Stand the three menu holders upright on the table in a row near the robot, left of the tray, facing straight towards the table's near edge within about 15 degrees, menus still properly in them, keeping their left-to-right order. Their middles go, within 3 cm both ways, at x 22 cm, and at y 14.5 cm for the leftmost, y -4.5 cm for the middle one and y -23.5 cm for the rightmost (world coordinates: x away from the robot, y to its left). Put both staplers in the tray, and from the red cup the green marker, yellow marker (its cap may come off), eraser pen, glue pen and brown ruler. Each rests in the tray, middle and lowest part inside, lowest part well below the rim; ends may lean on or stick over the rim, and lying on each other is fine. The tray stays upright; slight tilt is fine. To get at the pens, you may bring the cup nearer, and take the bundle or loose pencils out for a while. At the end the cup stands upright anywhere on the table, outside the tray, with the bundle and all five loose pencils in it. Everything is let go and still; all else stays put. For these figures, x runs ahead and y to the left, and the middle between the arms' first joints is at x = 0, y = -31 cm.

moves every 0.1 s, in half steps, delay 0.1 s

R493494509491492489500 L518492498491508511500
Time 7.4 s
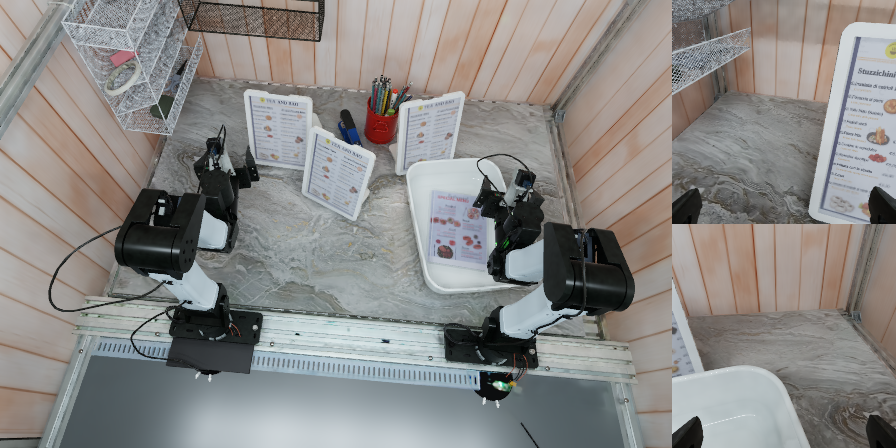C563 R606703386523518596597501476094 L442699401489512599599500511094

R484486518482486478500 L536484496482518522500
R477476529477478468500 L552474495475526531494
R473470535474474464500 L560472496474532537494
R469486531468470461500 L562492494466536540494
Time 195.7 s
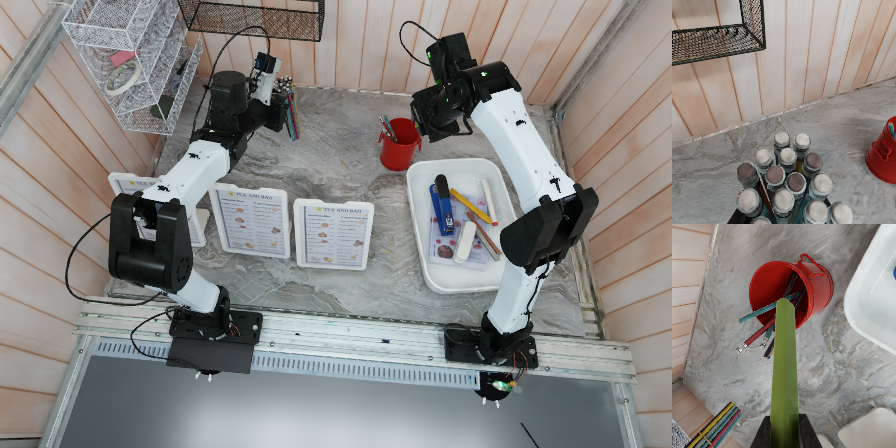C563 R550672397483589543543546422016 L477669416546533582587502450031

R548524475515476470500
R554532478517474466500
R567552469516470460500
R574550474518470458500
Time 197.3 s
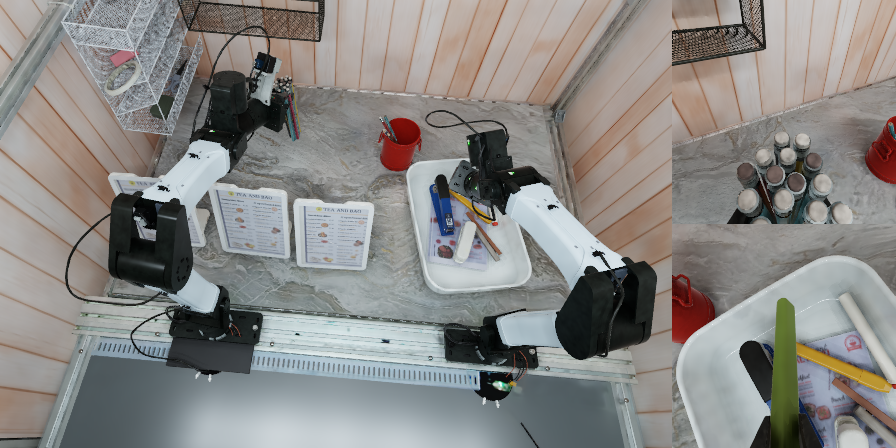C563 R580697379512582557591514461016 L477669416546533582587502450031

R547548491505482467500
R542556494503482470500
R534554500503484476500
R530554501504488479500
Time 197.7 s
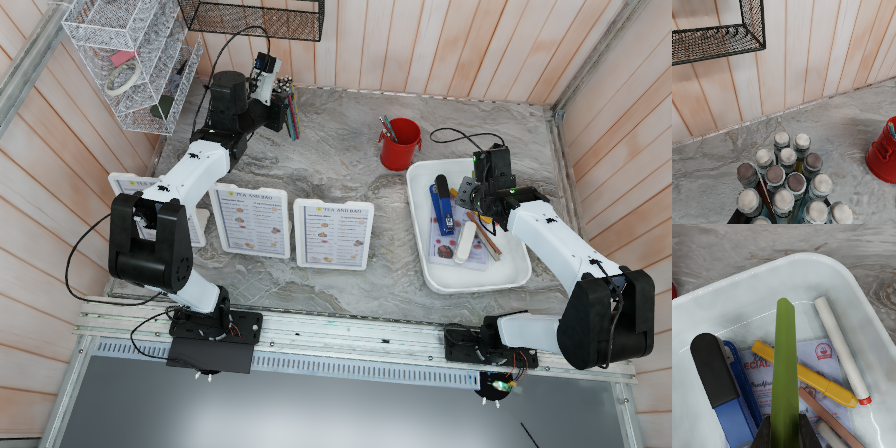C563 R586704376518580558595502468016 L477669416546533582587502450031

R520552502503492486500
R511542507505494491500
R507542507503498494500
R507544505
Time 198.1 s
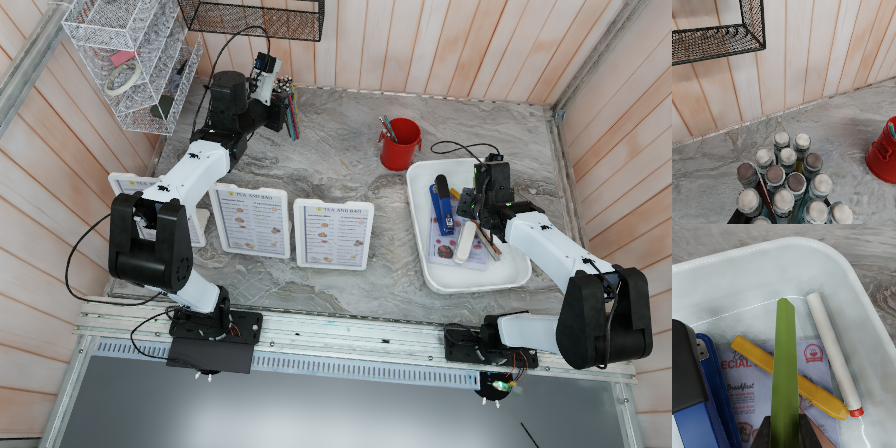C563 R589711376520577560596496473016 L477669416546533582587502450031

R506542503
R506540501
R506540499
R506542497
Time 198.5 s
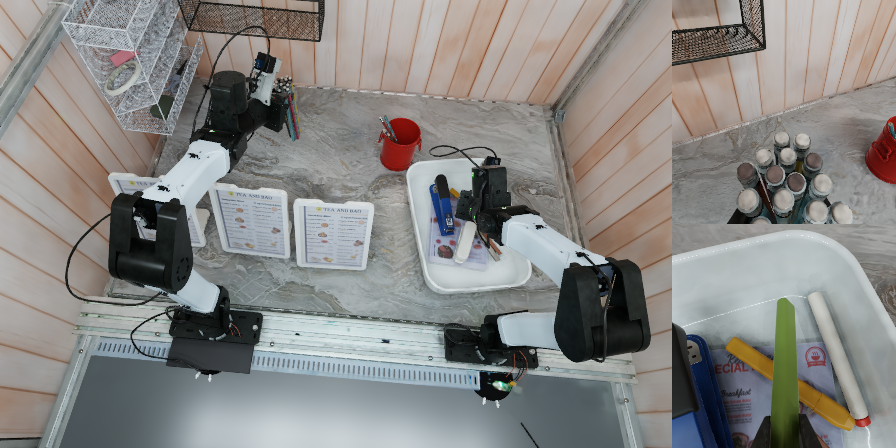C563 R589714377521576561596495473016 L477669416546533582587502450031

R506542495
R506538495
R506532495
R505528493
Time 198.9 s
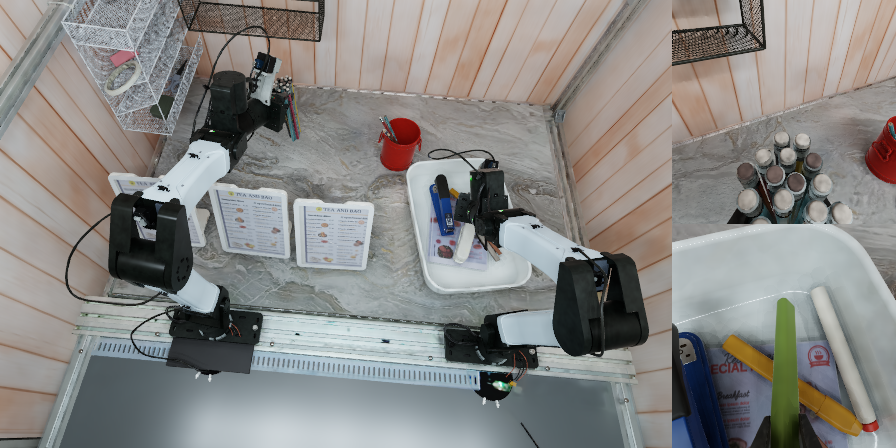C563 R589717377521576561596495473016 L477669416546533582587502450031

R505526493496500498514
R505526491494500499511
R505526491494500499507
R507526489494500499500
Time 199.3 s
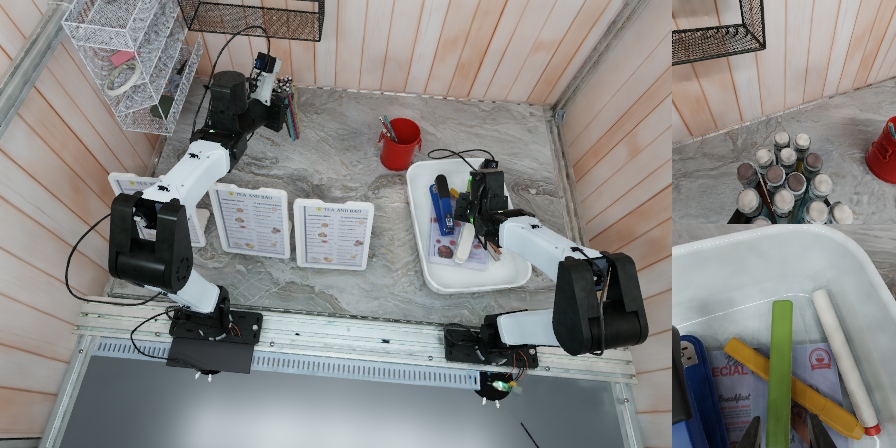C563 R589717377521576562596495473027 L477669416546533582587502450031

R505524491494500499500
R503516494
R500506500
hold
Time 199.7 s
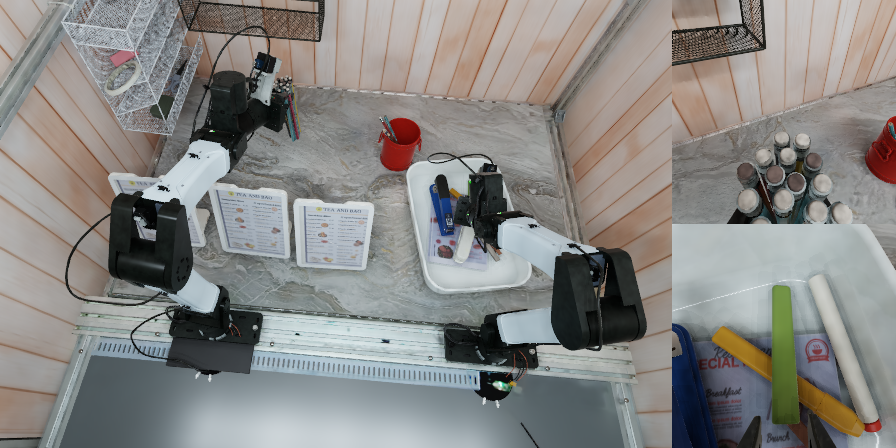C563 R590720376522577560596494473027 L477669416546533582587502450031

hold
hold
hold
R498478498 L529492507
R498456498 L556480514500504500490
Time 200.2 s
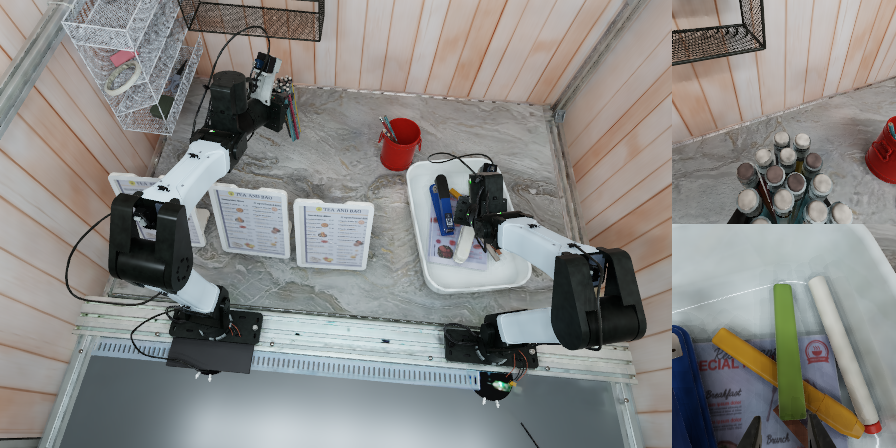C563 R590720376522577560596494473027 L478668416546533583587502451031

R498442500 L566476519
R490426515502492502500 L575472522498504500490
R484428520500486504500 L571480523496502500490
R478434520496480504500 L575482526494502501490
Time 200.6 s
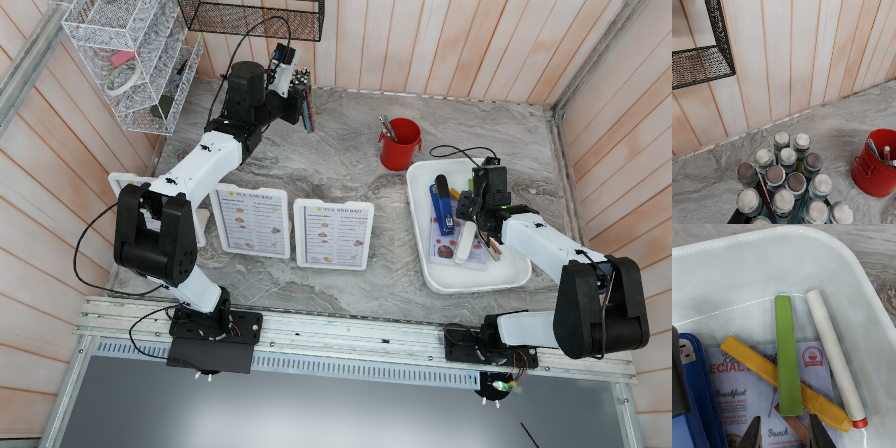C563 R589712378520577560597494475027 L490663418551530581584503446031

R481452512496482502500 L552494519494500501490
R475462515494478503500 L552494519494500501490
R472470519494472503500 L556494520492498503490
R467468530494468505500 L575484526494500503490
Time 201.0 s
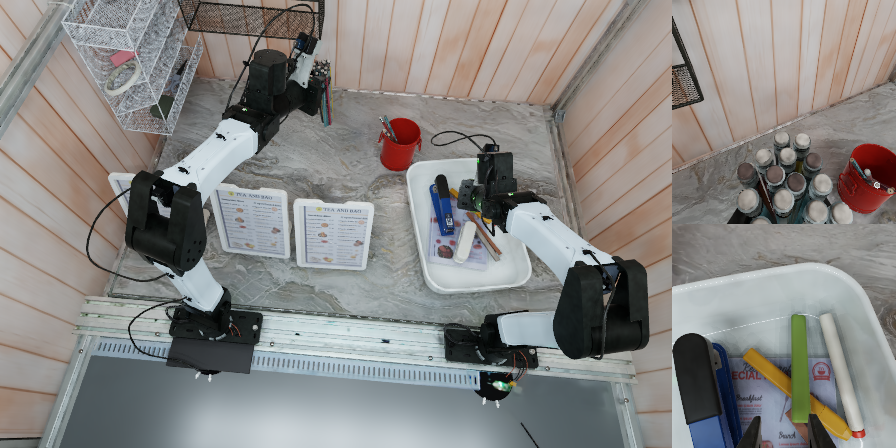C563 R587707380515578561598494483027 L499660420553531579583503444031

R470474525496474504500 L558490518
R468476523496472504495 L556494516494500501490
R466476524496470504495 L556496518492500503490
R463470532498466504500 L573488525494502503490
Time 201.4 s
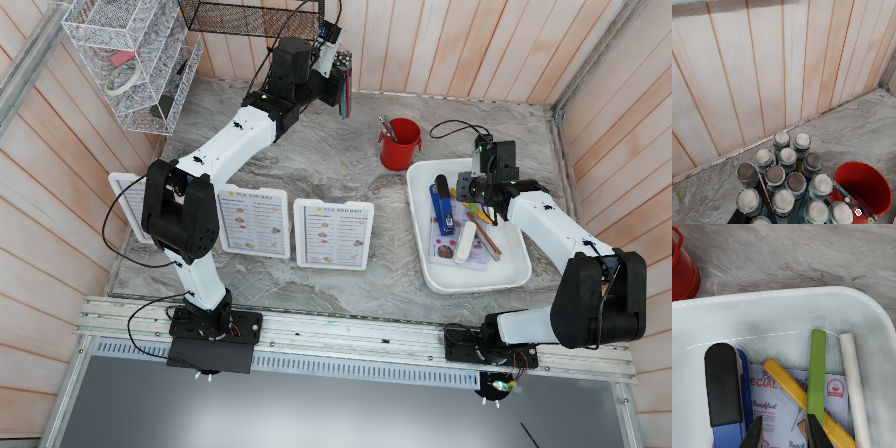C563 R583704384506580560600495497023 L511655424555531578581504442031

R470474525498472504500 L560496516494502503490
R468474523500472504500 L560500512492502503490
R466474526500470504500 L560500516492500503490
R461470532501466506500 L577494522492502503490
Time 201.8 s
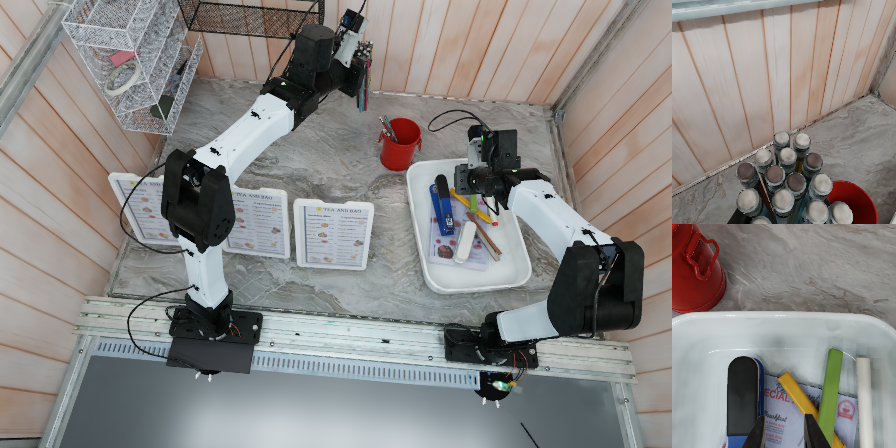C563 R580702388497580560599496509023 L522651426557531576579504439031

R468472525501472506500 L560502514492502503490
R468472525503472506495 L561508508490502505490
R466472524503468506495 L561512508489500507490
R461470530503464506500 L578502512490502505490
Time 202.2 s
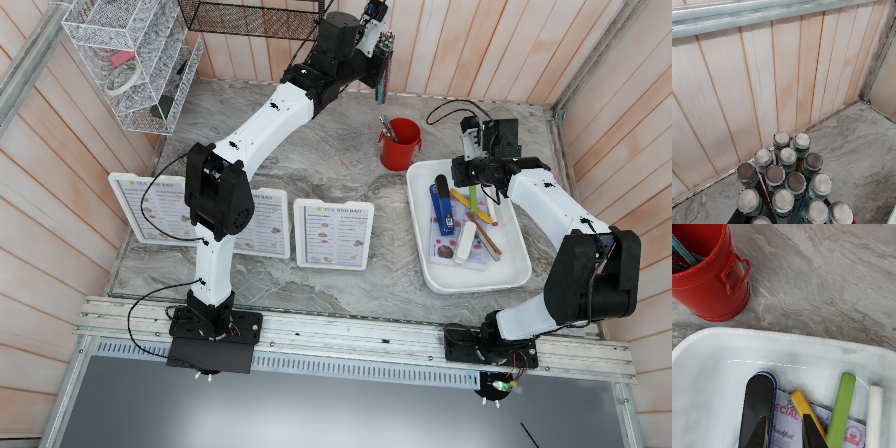C563 R576700393488580559598498522018 L533647428560531574577504436031

R468472523503472506500 L563512506490502505490
R464470526505468506500 L557538486485502510490
R460470526505466506500 L554556474481502514490
R459468530505466506500 L556556474483502514490
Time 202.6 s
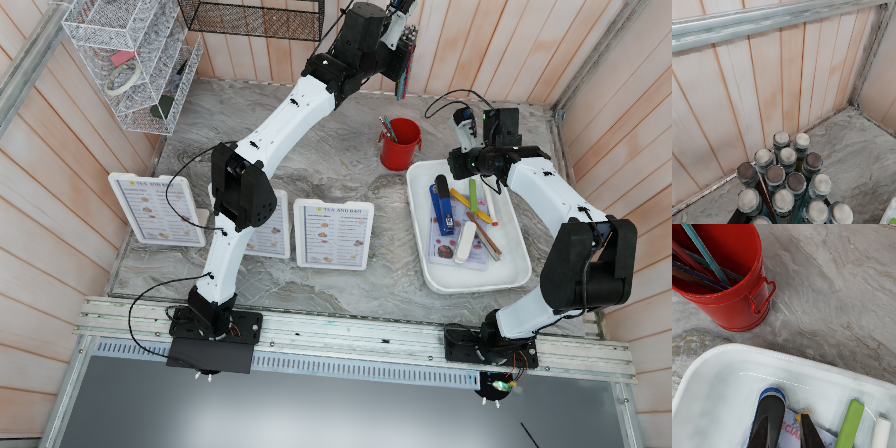C563 R573697397479578559594498535018 L543646427562533571575503434031

R461468528507466507500 L546566479485500512490
R464472522507468507500 L527574489487498511490
R468474517505472508500 L510574501489496509490
R471476513505476506500 L505568506491496507490
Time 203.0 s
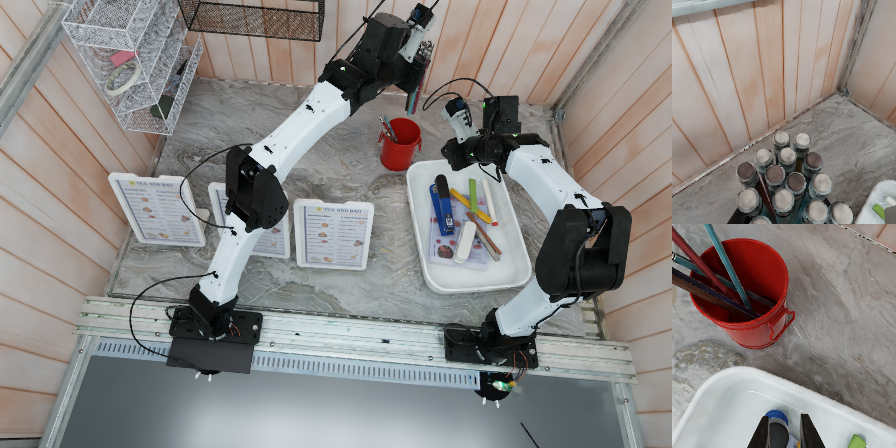C563 R569695402470576558588498547018 L550654423562540568573504431031

R475478509503480506500 L505544506494496503490
R480480504503486506500 L507524505
R484484502501490506500 L507514507
R488486499500494504500 L507518507
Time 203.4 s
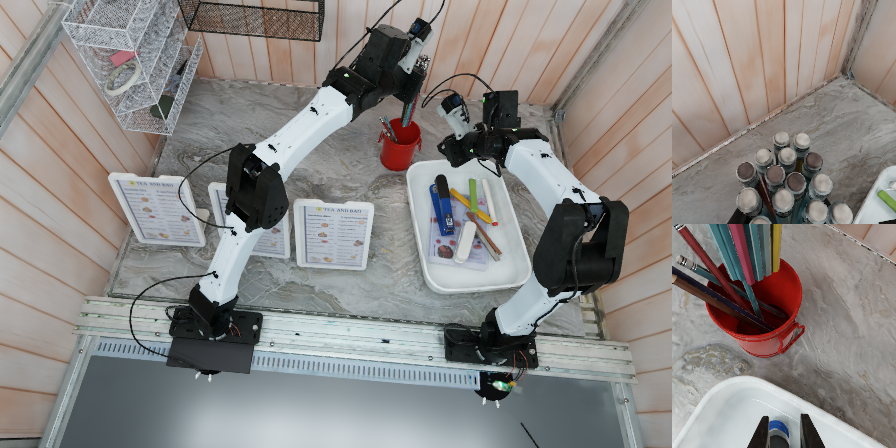C563 R567694403467575557585498552018 L550660423561543567573503432031

R490486501500494504500 L505522506
R490486501498496504500 L505520506
R490486501498496504500 L504516504
R492488501 L504504504
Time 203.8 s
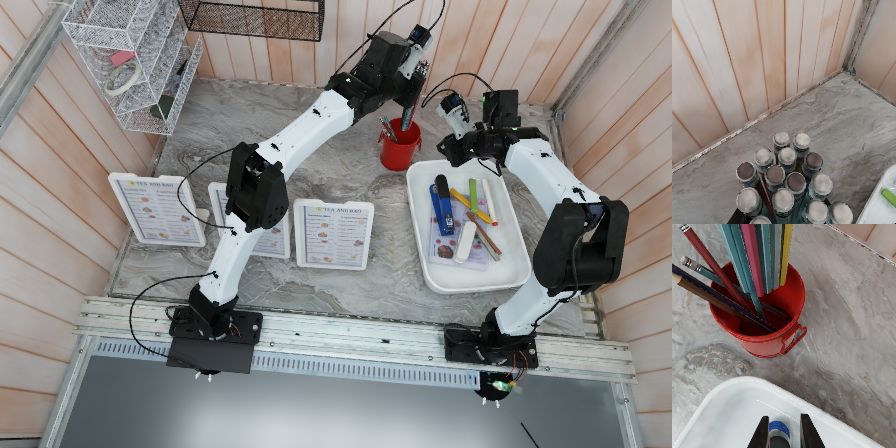C563 R567693403466575556584499554018 L550665424560544566573503432031

R494494497 L502496502
R496500496 L502492502
L502494500
L502494500
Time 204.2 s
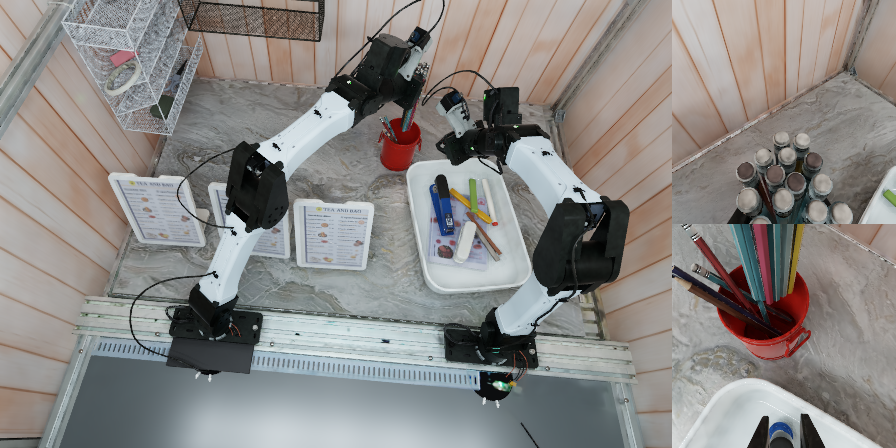C563 R566693403464575555584500554018 L551665424561544567573503432031

L500494500
L502494500
L502494498
L500492498
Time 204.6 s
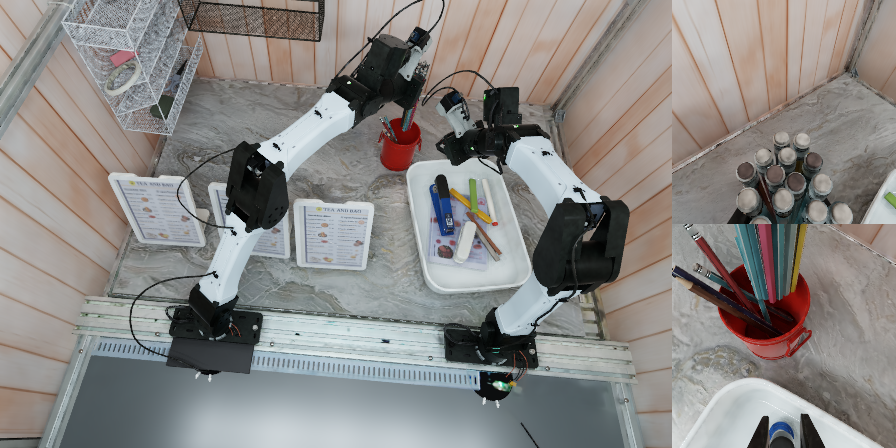C563 R566692403464575555584500554018 L551665425560543567574503433031

L500494498
L498494500
L498494498
L498494498
L498494498
L498494498
L498494498
L498494498
L498494500
